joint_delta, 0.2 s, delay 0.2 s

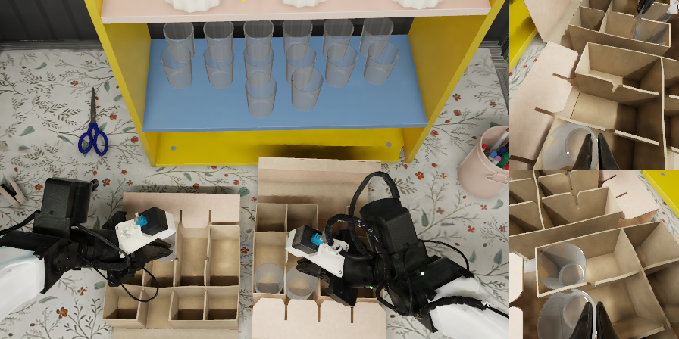R joints 23 75 30 -7 -34 -35, 231 -92 75, 22 72 -65, 95 -30 -1, 5. L joints -10 83 37 -19 43 55, 261 141 75, 19 -74 -65, -97 -25 0, 5. Camera 2 -8 869, 46 0 -89, -1 -100 0

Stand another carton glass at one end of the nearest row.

R500472534431504497495 L499473526441495494495
